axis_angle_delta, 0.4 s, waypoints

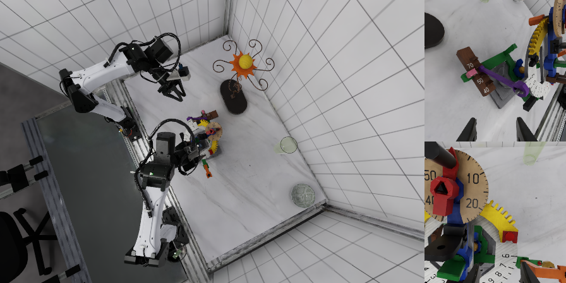R 289 -51 265, 69 -1 -72, -1 -100 0, 39. L 323 210 241, 32 -73 -60, -59 -65 48, 39. Camera 297 -149 976, 8 16 -98, 89 -45 0

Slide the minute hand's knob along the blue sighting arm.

right position: 4.7 4.0 7.6; rotation: -0.22 -0.85 0.47 18.4; gripper: 3.0
left position: 0.0 0.0 0.0; rotation: 0.40 -0.91 -0.10 0.1
